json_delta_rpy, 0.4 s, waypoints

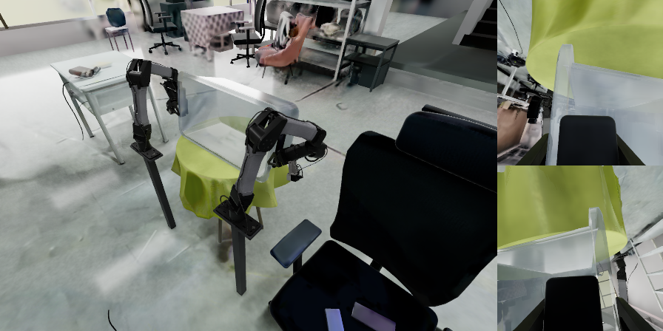R 270 -328 129, -12 73 -68, -97 7 25, 61. L 267 339 129, -13 -71 -69, 98 2 -20, 57. Camera -433 -795 820, 57 50 -65, 66 -75 0

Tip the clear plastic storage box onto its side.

{"right": {"position": {"x": -0.5, "y": 0.9, "z": -1.6}, "rotation": {"roll": 0.5, "pitch": -4.1, "yaw": 4.6}, "grip": 1.00}, "left": {"position": {"x": -2.7, "y": 1.1, "z": 2.5}, "rotation": {"roll": 0.2, "pitch": -1.1, "yaw": -1.0}, "grip": 1.00}}
